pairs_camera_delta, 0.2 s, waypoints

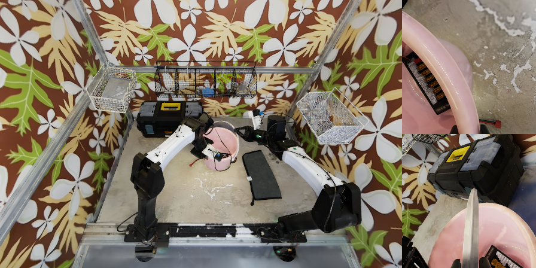R 177 -16 798, -75 -22 63, 64 0 77, 12. L 31 110 815, 32 61 72, -62 71 -34, 16. Camera 882, 0 -63 -78

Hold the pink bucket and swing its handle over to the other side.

R: position x=-14 y=+9 z=-19 rotation rx=+6.0 ry=+10.8 rz=-7.3 grip=-4 | L: position x=+1 y=+3 z=-2 rotation rx=-0.1 ry=+0.5 rz=+0.9 grip=-16
